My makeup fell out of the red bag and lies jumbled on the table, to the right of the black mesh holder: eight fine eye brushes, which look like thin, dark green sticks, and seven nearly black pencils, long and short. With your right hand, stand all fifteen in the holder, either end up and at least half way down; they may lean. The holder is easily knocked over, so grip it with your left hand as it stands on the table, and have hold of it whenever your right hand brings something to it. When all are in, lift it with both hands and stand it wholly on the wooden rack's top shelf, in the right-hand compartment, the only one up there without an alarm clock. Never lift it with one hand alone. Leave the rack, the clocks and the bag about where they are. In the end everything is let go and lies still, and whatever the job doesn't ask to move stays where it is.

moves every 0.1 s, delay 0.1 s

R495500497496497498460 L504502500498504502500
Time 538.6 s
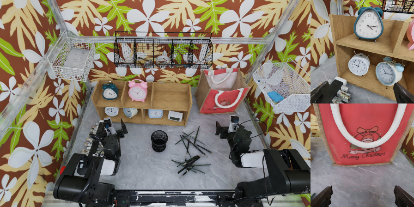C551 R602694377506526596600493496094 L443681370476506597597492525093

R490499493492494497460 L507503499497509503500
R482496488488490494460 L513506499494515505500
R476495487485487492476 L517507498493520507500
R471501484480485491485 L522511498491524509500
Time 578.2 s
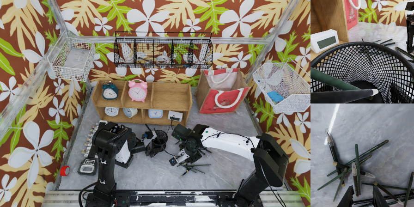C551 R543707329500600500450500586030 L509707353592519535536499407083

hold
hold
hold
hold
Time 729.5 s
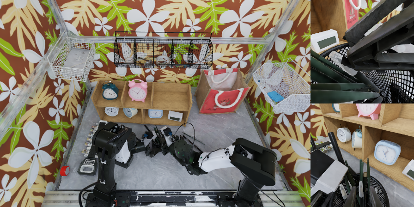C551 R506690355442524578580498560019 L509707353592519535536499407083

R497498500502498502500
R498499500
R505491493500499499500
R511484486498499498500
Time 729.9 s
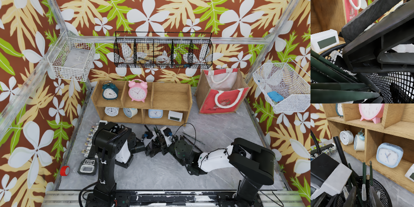C551 R505689355440522577579499562019 L509707353592519535536499407083

R520470476497500497500
R523458469496500497500
R529465469493500494511
R537481475489502490511
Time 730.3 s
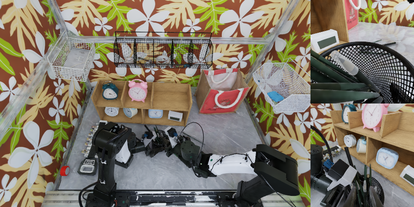C551 R509677347437521575577499564022 L509707353592519535536499407083

R532503486489503488506
R536518493485503484500
R541524499482502482500
R537517501484502485500
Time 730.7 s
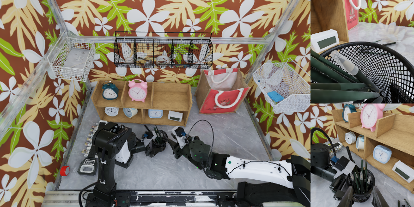C551 R519674343440533573576498564030 L509707353592519535536499407083

R538509502484501488500
R537510500483499487500
R535510499484498488500
R538510499483498487500
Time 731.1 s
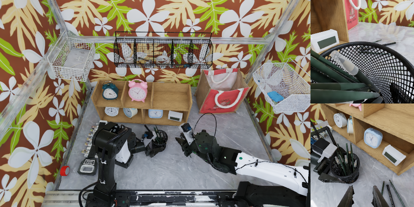C551 R531678346447550568578497562030 L509707353592519535536499407083

R539511497482496486500
R535508497484496487500
R537508495484495487500
R539509493483494487500
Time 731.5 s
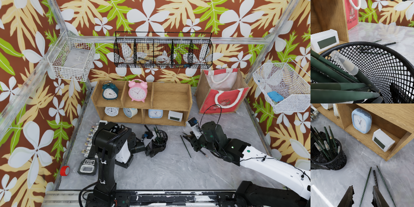C551 R543681349455566560579497562030 L509707353592519535536499407083

R535508494484495488500
R536509494483495487500
R537512493481494486500
R534510492483495488500
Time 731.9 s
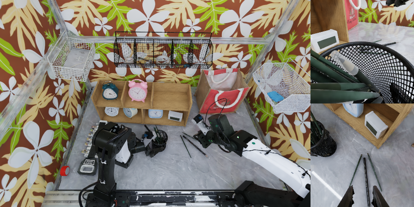C551 R555684351463579549578497563030 L509707353592519535536499407083

R532514492481495486500
R527518491479494485500
R513526493477494483500
R502531493476496482500
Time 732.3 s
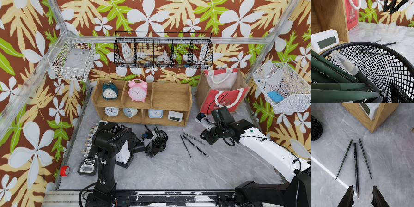C551 R564690353473590534576498565030 L509707353592519535536499407083

R499522490483497486500
R496518490486498487500
R497513492488500488500
R494513495488500489500
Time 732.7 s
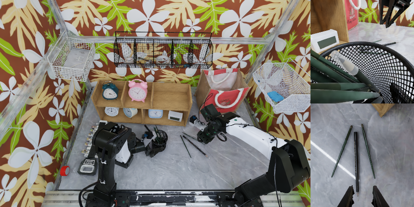C551 R562699353484597516572500569030 L509707353592519535536499407083

R496513495489501489500
R502506492492502491500
R502503493493502492500
R502502493493502493500
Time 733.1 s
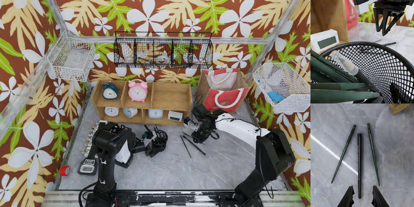C551 R558705354490599508571501570030 L509707353592519535536499407083

R501503494493502493500
R501504492493502492500
R501502492493502492500
R501502492493502493500
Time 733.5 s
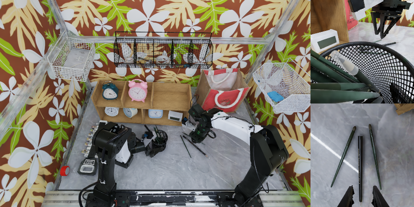C551 R557707355493600505571501570030 L509707353592519535536499407083

R503501492493502493500
R505499491494502494500
R506496491495501494500
R506495491496501495500
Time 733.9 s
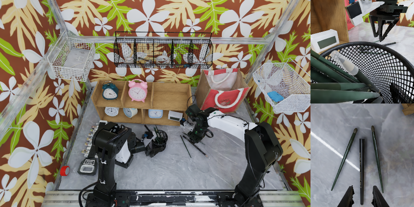C551 R556709355495600502572502570030 L509707353592519535536499407083

R506495491497501495500
R506495491497501495500
R505496492497501496500
R505496494497501497500
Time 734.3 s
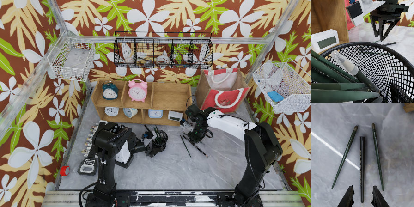C551 R556708354498600501572501570030 L509707353592519535536499407083

R504498495498501498500
R503499496
R501500498
hold
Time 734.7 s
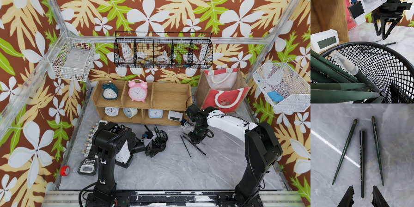C551 R557708353500600499573501569030 L509707353592519535536499407083

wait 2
R500503500
R501506499
R501509499
R502511498
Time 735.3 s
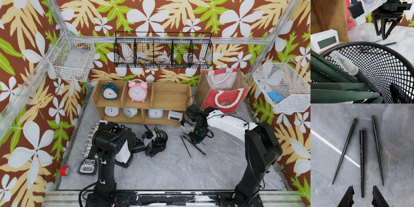C551 R557708353500600499573501569030 L509707353592519535536499407083

R502512498
R502512499
R501513500
R501513501
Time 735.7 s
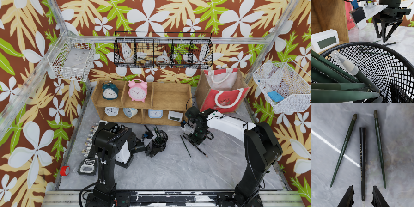C551 R558711352500600499573501569030 L509707353592519535536499407083

R501514500
R501515500
R501516500
R501516500
